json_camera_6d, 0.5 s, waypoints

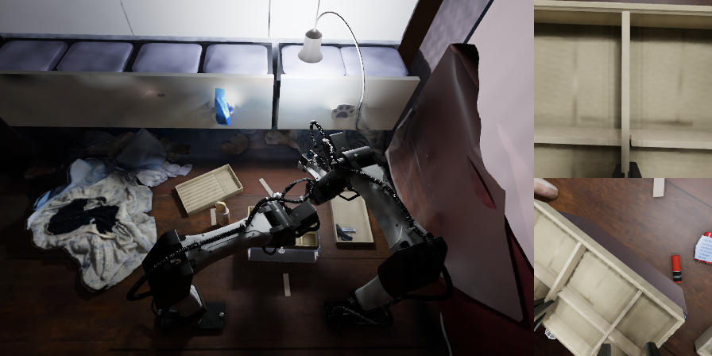R 128 63 835, -41 43 81, 79 -27 55, 21. L 25 173 850, -4 23 97, 100 2 3, 3. Camera 943, 2 -56 -83
{"right": {"position": [0.128, 0.063, 0.835], "rotation": [-0.453, -0.861, 0.231, 0.793, -0.270, 0.546], "gripper": 0.021}, "left": {"position": [0.025, 0.173, 0.850], "rotation": [0.010, -0.973, 0.233, 0.999, 0.018, 0.032], "gripper": 0.003}}

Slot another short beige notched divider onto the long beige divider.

{"right": {"position": [0.128, 0.063, 0.834], "rotation": [-0.450, -0.861, 0.235, 0.796, -0.268, 0.543], "gripper": 0.022}, "left": {"position": [0.021, 0.178, 0.848], "rotation": [0.007, -0.977, 0.214, 0.999, 0.015, 0.038], "gripper": 0.000}}
